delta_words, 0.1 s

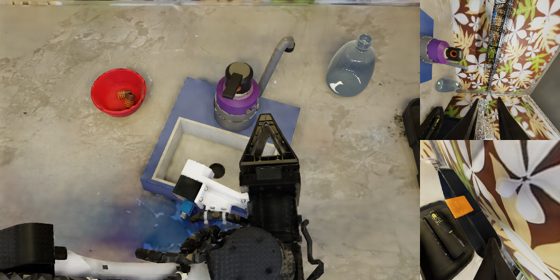R 553 515 238, 56 67 48, 78 -23 -58, 0. L 72 439 255, 0 -9 100, -17 -98 -9, 30. Camera 696, 0 88 48, 100 0 0

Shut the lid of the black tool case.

R left 5 down 17 near 3 tipnear 1 tipleft 1 L right 0 tipaway 0 open 1
